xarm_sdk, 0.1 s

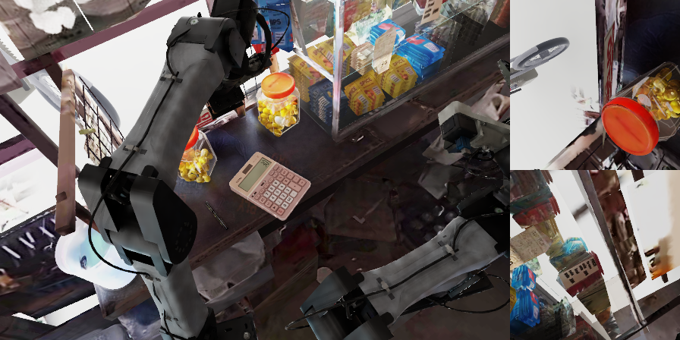R 186 -317 317, 99 -3 15, -15 -43 89, 92. L 412 83 263, 60 28 -75, -73 -19 -66, 68. Camera -116 43 713, 57 -1 -82, -23 -96 -15
right.set_servo_cartesian([185.6, -317.0, 316.5, 80.2, -25.7, 92.5])
right.set_gripper_position(850)
left.set_servo_cartesian([412.4, 82.8, 263.0, -138.8, 5.2, -70.6])
left.set_gripper_position(631)

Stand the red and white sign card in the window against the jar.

right.set_servo_cartesian([185.7, -316.9, 316.3, 80.3, -25.7, 92.6])
right.set_gripper_position(847)
left.set_servo_cartesian([412.3, 83.4, 260.3, -139.0, 5.8, -70.4])
